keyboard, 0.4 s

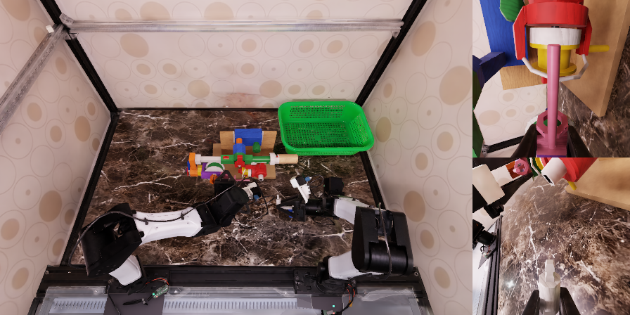R 159 836 324, -93 32 19, 36 64 68, 15. L -33 775 404, 4 37 93, 0 93 -37, 25. Camera 912, 0 85 53, 100 0 0

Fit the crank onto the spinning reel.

R> x15 L> a2 f2 s5 k1 j1 z35
